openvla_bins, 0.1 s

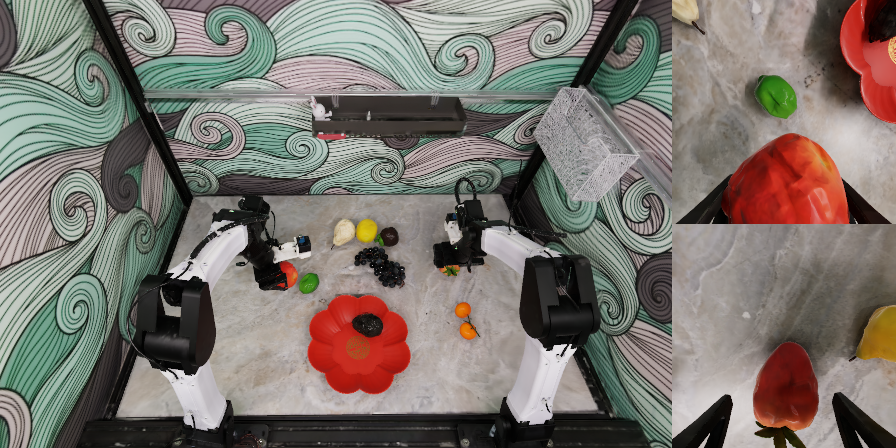R 329 105 999, -3 35 94, 100 -7 5, 83. L -140 129 889, 33 54 78, 28 73 -62, 74. Camera 883, 0 -64 -76

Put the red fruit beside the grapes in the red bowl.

128 129 129 128 128 128 228 133 129 124 128 130 130 91
